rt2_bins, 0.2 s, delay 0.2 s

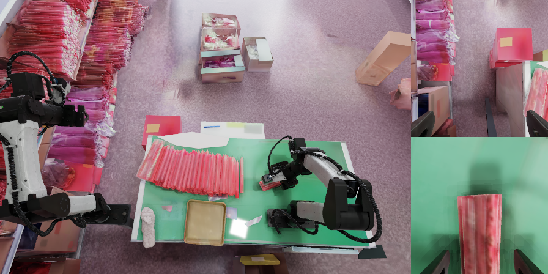R 153 -331 25, -10 31 -94, 94 33 1, 66. L 275 437 315, 48 2 -88, 1 -100 -2, 94. Camera -126 -25 967, 46 0 -89, 2 -100 1

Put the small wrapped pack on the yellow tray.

0 127 128 127 129 128 128 102 128 128 128 128 128 128 0
